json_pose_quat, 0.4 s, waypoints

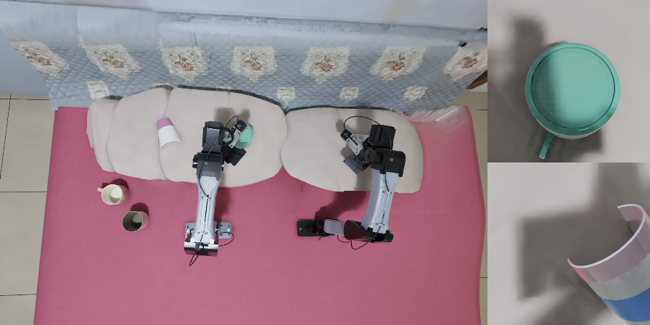R 300 -329 263, 23 -23 -94, 66 -67 33, 92. L 339 158 270, 44 -41 -80, -67 -74 1, 92. Camera 117 200 1220, 15 -9 -98, -1 -100 9
{"right": {"position": [0.300, -0.329, 0.263], "rotation": [0.154, 0.913, 0.373, 0.065], "gripper": 0.092}, "left": {"position": [0.339, 0.158, 0.270], "rotation": [0.117, 0.885, -0.343, 0.292], "gripper": 0.092}}

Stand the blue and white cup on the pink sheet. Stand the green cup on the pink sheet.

{"right": {"position": [0.320, -0.342, 0.264], "rotation": [0.231, 0.826, 0.515, 0.002]}, "left": {"position": [0.339, 0.151, 0.271], "rotation": [0.125, 0.876, -0.359, 0.296]}}
